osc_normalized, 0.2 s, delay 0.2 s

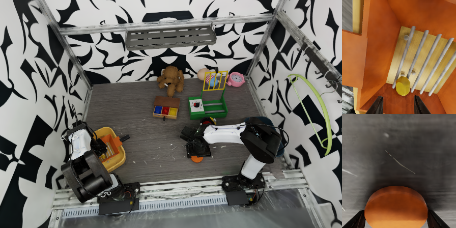R 155 -99 19, -1 0 -100, 1 -100 0, 70. L 168 396 82, -1 -1 -100, 69 -72 0, 34. Camera -181 50 940, 56 -3 -83, -8 -100 -2

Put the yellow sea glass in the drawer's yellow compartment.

[0.000, 0.000, 0.000, 0.000, 0.000, 0.000, -0.53, -0.001, 0.001, -0.035, 0.000, 0.000, 0.000, 0.23]
